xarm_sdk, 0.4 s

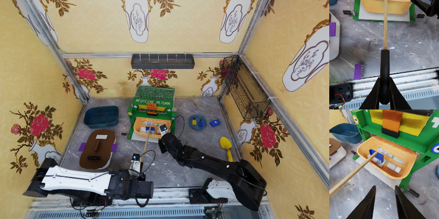R 276 -67 142, 73 36 -58, 45 -90 0, 40. L 74 55 149, 52 -10 -85, -14 -99 3, 18. Camera -130 -64 895, 64 -2 -77, -2 -100 1
right.set_servo_cartesian([275.8, -66.9, 141.9, 180.0, -54.7, 26.5])
right.set_gripper_position(366)
left.set_servo_cartesian([73.8, 55.3, 148.6, 177.9, -32.1, -7.1])
left.set_gripper_position(164)

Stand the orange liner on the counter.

right.set_gripper_position(369)
left.set_servo_cartesian([95.4, 97.9, 191.5, 180.4, -34.1, 2.5])
left.set_gripper_position(0)
